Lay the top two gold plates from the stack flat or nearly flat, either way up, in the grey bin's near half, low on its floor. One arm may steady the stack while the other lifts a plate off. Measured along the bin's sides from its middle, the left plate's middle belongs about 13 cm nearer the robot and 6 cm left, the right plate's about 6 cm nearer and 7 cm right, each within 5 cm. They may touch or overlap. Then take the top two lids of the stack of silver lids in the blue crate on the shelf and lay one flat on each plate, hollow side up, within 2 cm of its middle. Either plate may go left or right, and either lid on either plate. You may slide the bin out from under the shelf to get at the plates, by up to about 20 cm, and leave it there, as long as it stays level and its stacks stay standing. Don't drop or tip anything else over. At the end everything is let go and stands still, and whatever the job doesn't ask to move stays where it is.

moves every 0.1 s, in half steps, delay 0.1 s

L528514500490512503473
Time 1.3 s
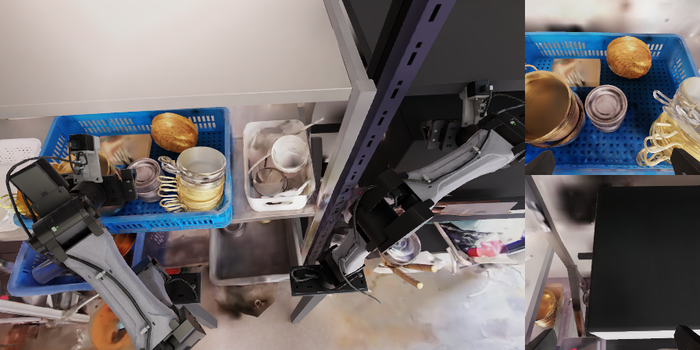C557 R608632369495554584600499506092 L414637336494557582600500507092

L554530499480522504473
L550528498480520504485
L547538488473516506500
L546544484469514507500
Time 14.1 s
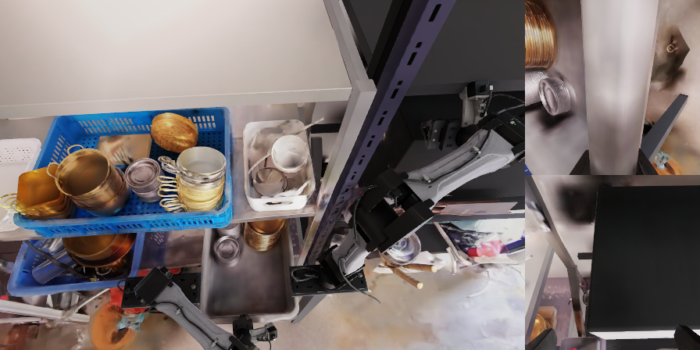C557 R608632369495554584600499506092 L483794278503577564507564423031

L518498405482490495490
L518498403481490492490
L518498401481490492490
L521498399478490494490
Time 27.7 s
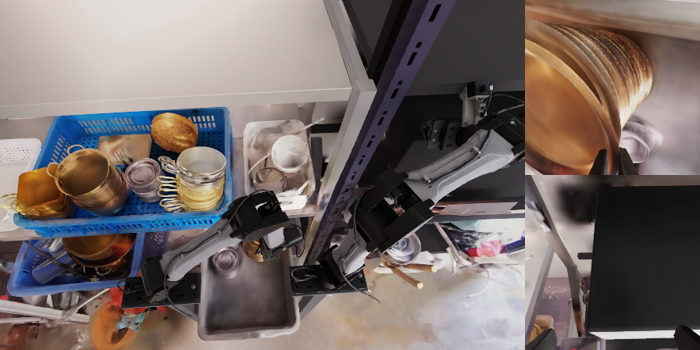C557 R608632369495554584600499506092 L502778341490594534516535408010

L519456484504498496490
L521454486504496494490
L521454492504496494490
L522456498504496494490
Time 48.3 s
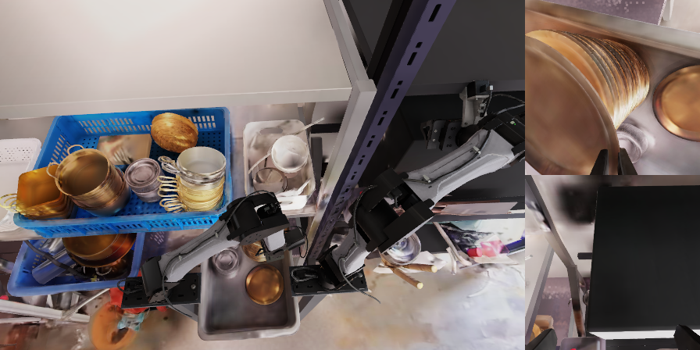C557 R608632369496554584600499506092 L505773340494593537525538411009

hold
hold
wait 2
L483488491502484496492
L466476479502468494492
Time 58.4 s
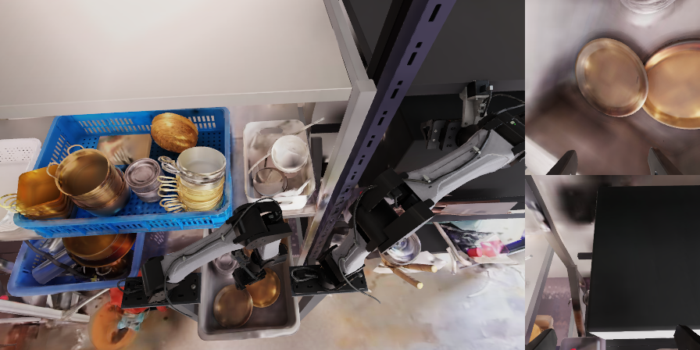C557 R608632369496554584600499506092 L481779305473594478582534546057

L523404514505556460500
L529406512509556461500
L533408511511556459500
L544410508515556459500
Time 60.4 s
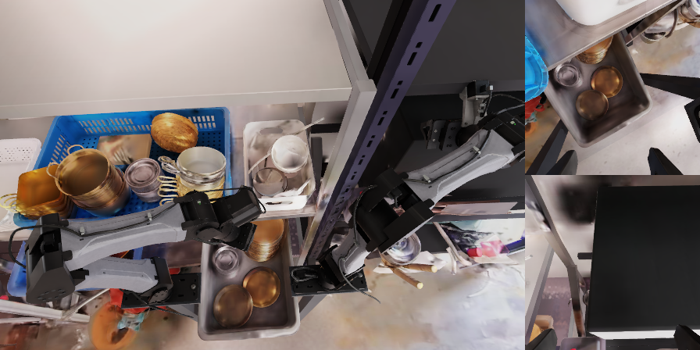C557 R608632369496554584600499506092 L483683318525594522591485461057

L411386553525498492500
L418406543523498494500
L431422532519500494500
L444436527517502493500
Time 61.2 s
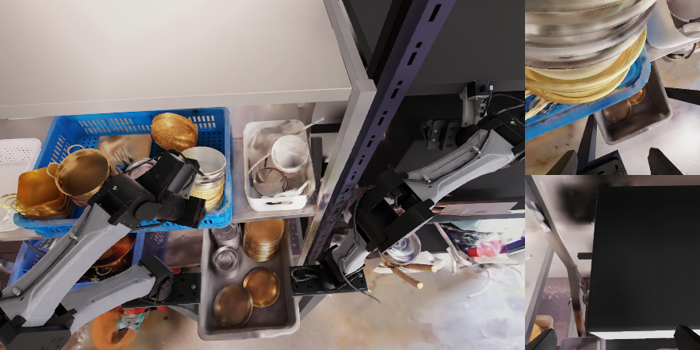C557 R608632369496554584600499506092 L454665325520592534595490471057

L465448535523498492500
L465452535522500496500
L457456539522500500500
L440456545524494502500
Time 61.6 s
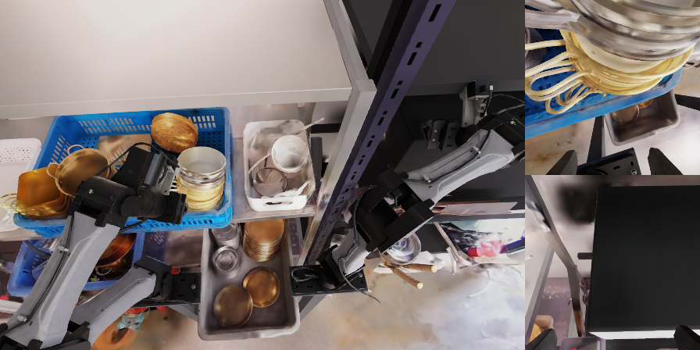C557 R608632369496554584600499506092 L443662327515592537598492480057

L458456543526500502500
L458460545526504504500
L450464550527504508500
L431464556527496510500
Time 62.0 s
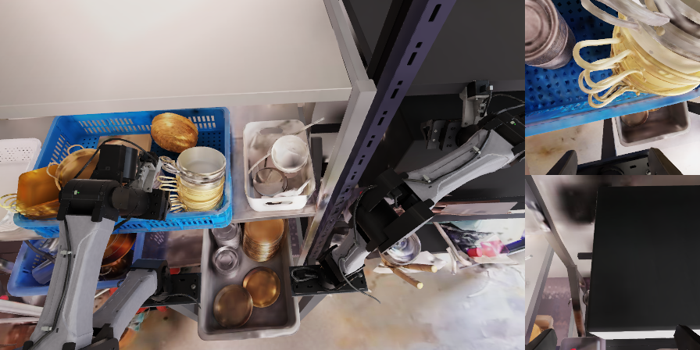C557 R608632369496554584600499506092 L432661328508592539599496488057

L447464556527502510500
L448470568527510512500
L441478583527512514500
L424486596527510516500
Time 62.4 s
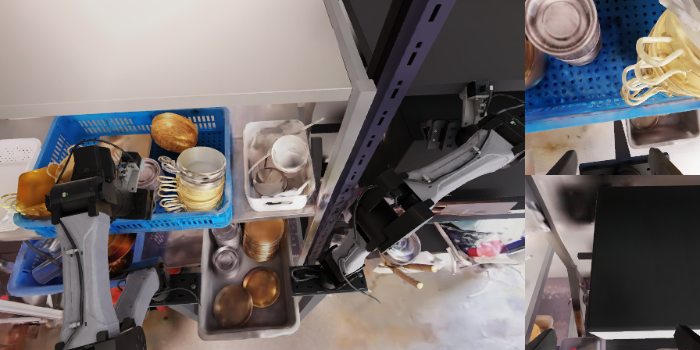C557 R608632369496554584600499506092 L423661328502591540600500494057

L438482591527512516500
L449492602523520514500
L456502613519528512500
L451512624515530511500
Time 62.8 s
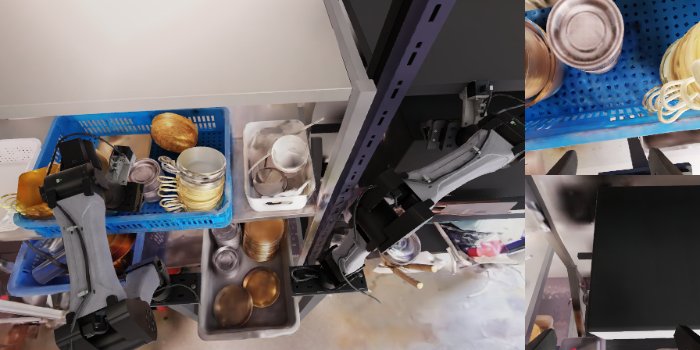C557 R608632369496554584600499506092 L415664334500592539600503491057

L463516633509536509500
L474510636507538509500
L481492625513534509500
L486494615511532509500
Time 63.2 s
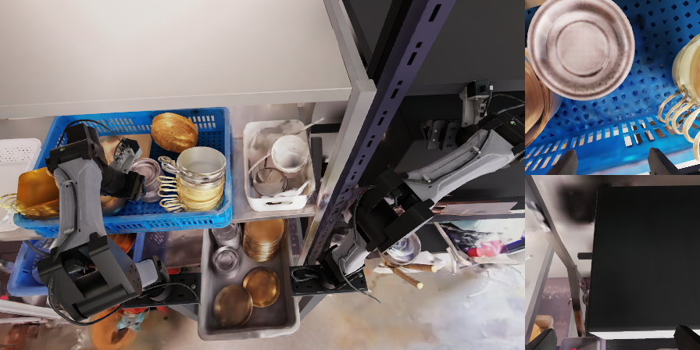C557 R608632369496554584600499506092 L411672345507596527597499477057

L487500601507528509500
L488506595501524508500
L489504581503520508500
L484504569501516510500
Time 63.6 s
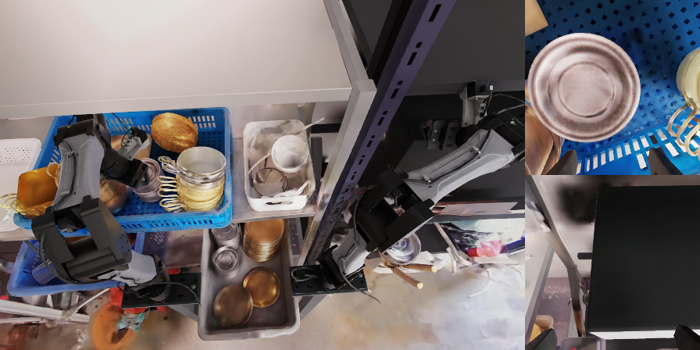C557 R608632369496554584600499506092 L410675355510597520594497465057

L483502559501512510500
L482504553499510510500
L484508549497510510500
L484508545497510510500
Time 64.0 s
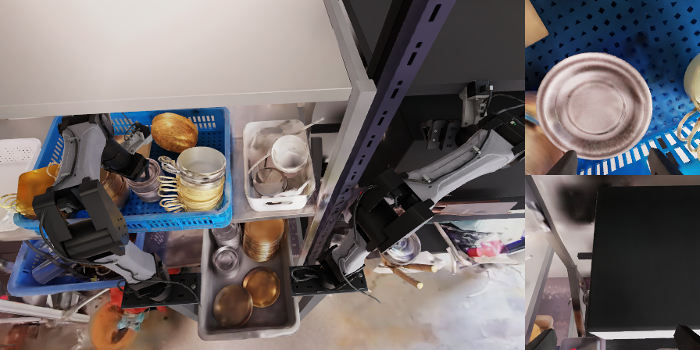C557 R608632369496554584600499506092 L409676359510598515592497461057

L484508547497510510500
L486508545497510510500
L487506541501508508500
L491504537503506508500
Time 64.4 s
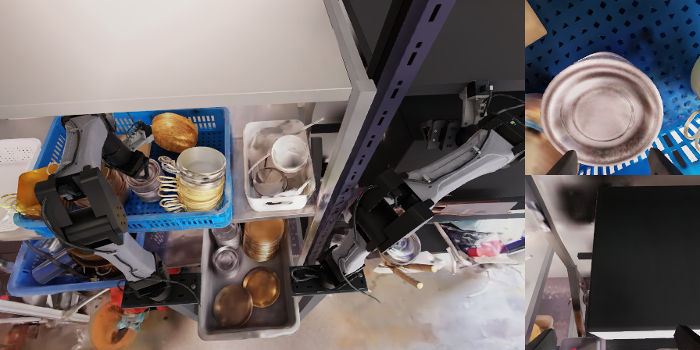C557 R608632369496554584600499506092 L408678361509599509591496458057

L491500533505504506500
L491500535507504507500
L493500538507504507500
L493502538507504507500
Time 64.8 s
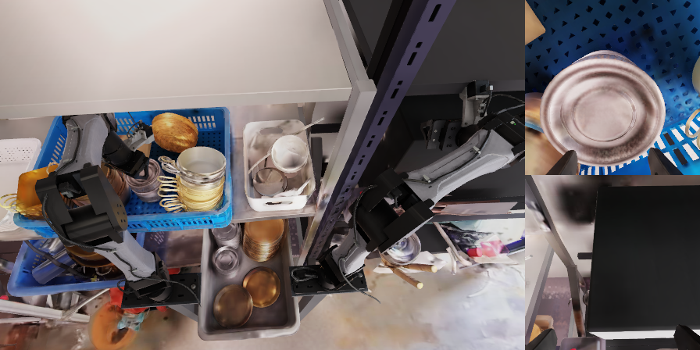C557 R608632369496554584600499506092 L408678361508599507591496458057

L493502534508504505500
L494500526508502505500
L492498521508500503500
L495496516508500503500
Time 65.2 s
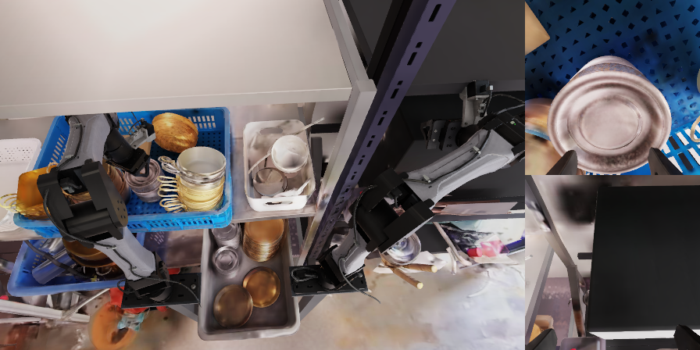C557 R608632369496554584600499506092 L407678363507599508590497456057

L497498510
L499500506
hold
hold
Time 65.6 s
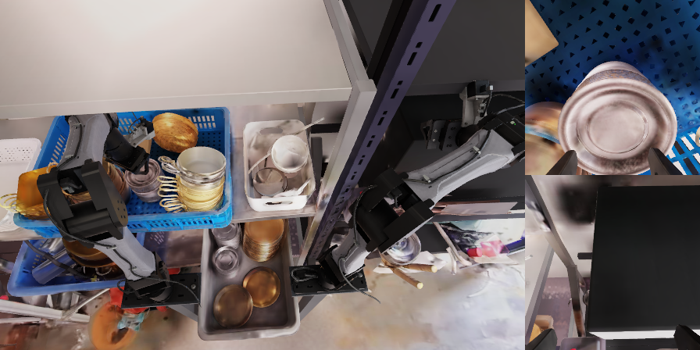C557 R608632369496554584600499506092 L407678365506599510590500456057

hold
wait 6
L502510496488500505500
L506516497479500508500
L504520498475498512500
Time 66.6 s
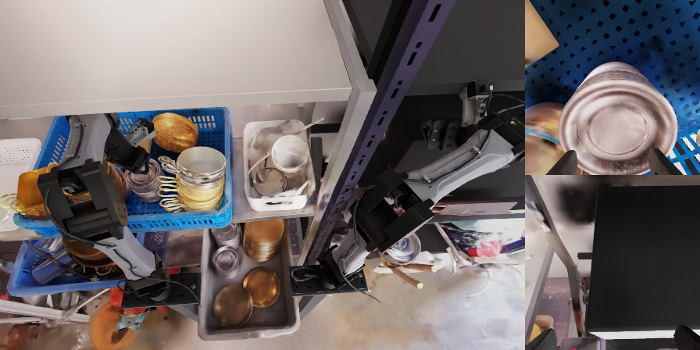C557 R608632369496554584600499506092 L407678366504599510589500455057

L501520490477496508500
L496516482484492505500
L494514479488492503500
L498516482490492501500
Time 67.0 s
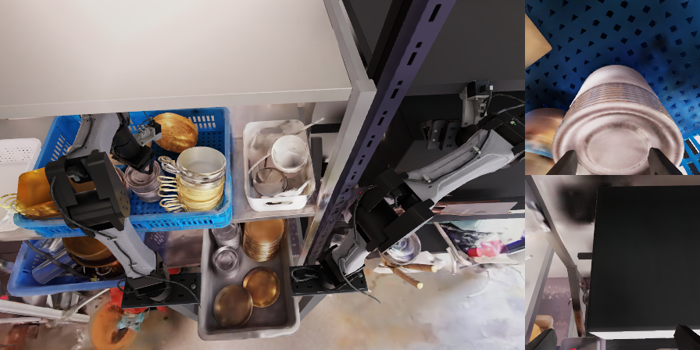C557 R608632369496554584600499506092 L408681367501600503588501453057

L498516482490494501500
L500516482490494499500
L499516484492494499500
L499516484492494499500
L499514484492494499500
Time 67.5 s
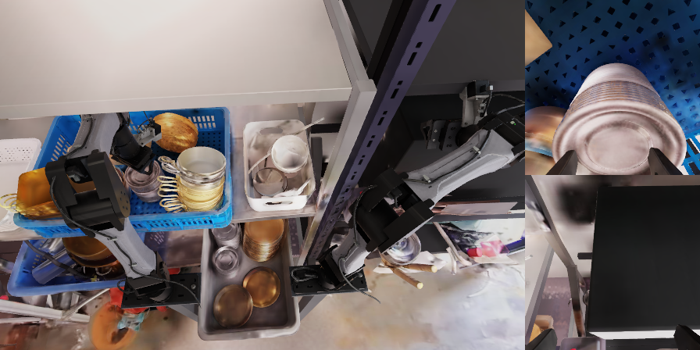C557 R608632369496554584600499506092 L408682367500600502589501454057

L499512486492494499500
L499510490494494499500
L499508490494496499500
L499506492
